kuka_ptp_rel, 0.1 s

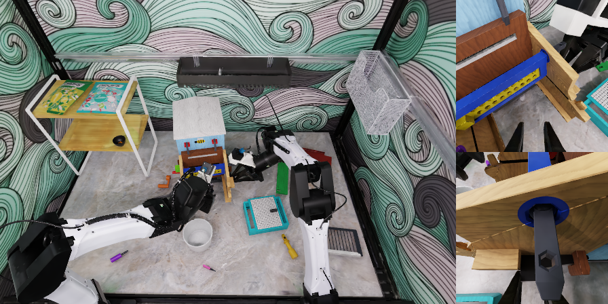R joints 11 134 110 -68 -55 -88, 413 -87 112, -16 80 -58, 99 17 -4, 22. L joints -50 91 56 0 -25 -9, 336 6 170, 80 -30 -52, -42 -90 -13, 22. Camera -124 -68 885, 65 1 -76, 1 -100 0

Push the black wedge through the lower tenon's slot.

R: PTP_REL {A1 -0.01, A2 -0.87, A3 -1.43, A4 0.99, A5 0.17, A6 -0.01}
R: GRIP(0.0)
L: GRIP(21.6)
